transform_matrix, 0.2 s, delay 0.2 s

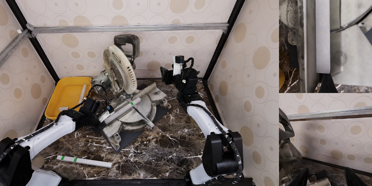R 490 -215 343, 94 33 -6, 32 -94 -9, 63. L 298 140 111, 37 -24 -90, -77 -63 -14, 0. Camera -129 -65 882, 64 0 -77, -1 -100 -1
right matrix: 0.086 0.324 0.942 0.490 -0.066 -0.942 0.330 -0.215 0.994 -0.090 -0.059 0.343; gripper: 0.063
left matrix: 0.527 -0.767 0.367 0.298 -0.741 -0.626 -0.245 0.140 0.417 -0.143 -0.898 0.111; gripper: 0.000

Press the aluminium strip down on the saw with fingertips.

right matrix: 0.013 0.476 0.879 0.474 -0.057 -0.878 0.476 -0.169 0.998 -0.056 0.016 0.403; gripper: 0.064
left matrix: 0.527 -0.766 0.368 0.298 -0.740 -0.626 -0.244 0.140 0.418 -0.144 -0.897 0.111
